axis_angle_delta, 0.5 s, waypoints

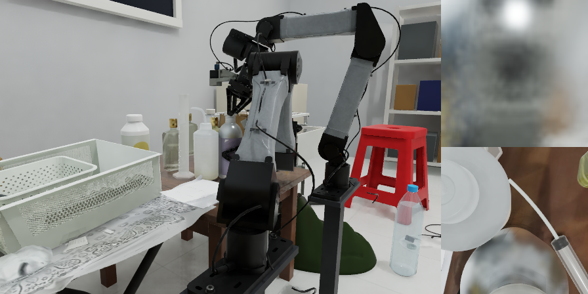R 289 -155 202, 41 10 -91, 25 -97 0, 37. L 290 -153 78, 100 6 -4, 6 -100 -1, 74. Camera -215 582 263, 59 -79 -19, -80 -60 0

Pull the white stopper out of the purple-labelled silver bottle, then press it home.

right position: 0.0 0.0 0.0; gripper: 3.5
left position: 0.0 0.0 0.0; gripper: 6.7
